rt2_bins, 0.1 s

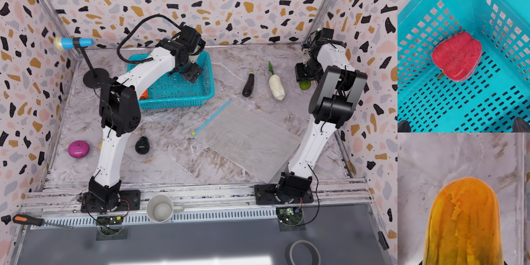R 455 -465 85, 29 -15 -95, -4 -99 14, 46. L 483 25 129, 52 -9 -85, -57 -78 -27, 85. Camera -187 8 842, 47 -2 -88, -4 -100 0

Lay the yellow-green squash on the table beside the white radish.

0 128 127 122 128 128 128 155 128 128 128 128 128 128 11
